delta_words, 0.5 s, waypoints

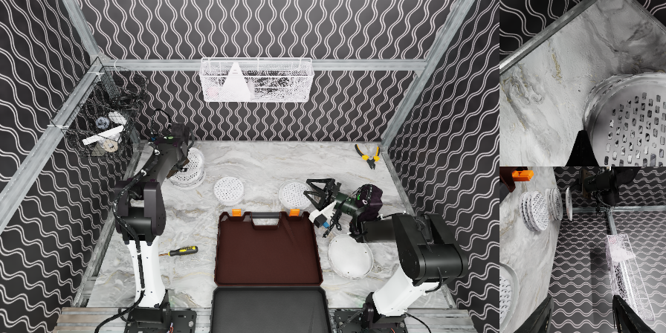R 198 704 489, -86 1 50, 0 -100 2, 61. L -305 759 615, -43 84 34, 65 2 76, 1. Camera 879, 0 77 64, 100 0 0

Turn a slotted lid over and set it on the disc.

R right 0 open 1 L right 181 up 41 near 38 cw 25 close 1
